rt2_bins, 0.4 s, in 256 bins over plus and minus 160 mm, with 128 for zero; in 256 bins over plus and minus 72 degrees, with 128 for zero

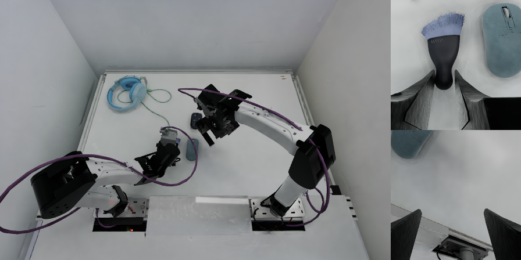R 246 -78 157, 20 13 -97, 58 -82 1, 87. L 231 123 41, 79 -16 -60, -21 -98 -3, 25. Camera -110 13 856, 49 0 -87, 0 -100 0

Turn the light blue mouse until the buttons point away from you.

0 128 128 128 128 128 128 11 128 127 121 128 128 128 255
